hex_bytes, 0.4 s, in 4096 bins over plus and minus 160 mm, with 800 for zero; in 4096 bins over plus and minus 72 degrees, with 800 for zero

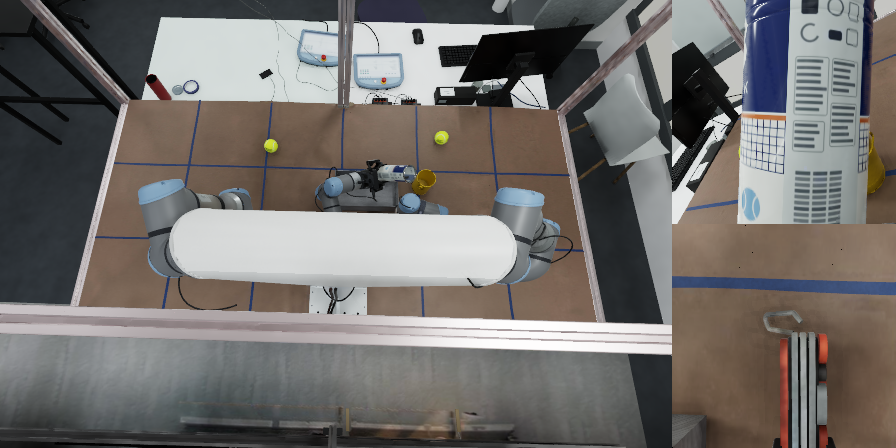R 292 1533 464, 1 100 -1, 1 -1 -100, 30. L 229 1395 670, 80 42 42, 15 53 -83, 72. Camera 1581, 0 96 29, 100 0 0

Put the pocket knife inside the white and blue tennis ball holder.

94073C2B57688DC550FF0800800800800800800A1F
